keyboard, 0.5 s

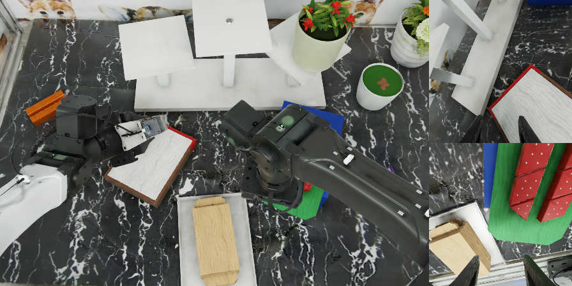R 98 705 239, 5 100 2, 97 -4 -23, 51. L -150 728 392, 54 59 60, 33 51 -80, 39. Camera 836, -1 90 44, 100 1 0

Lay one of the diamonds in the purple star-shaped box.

R> d44 r3 w23 i2 e7 j3 x14
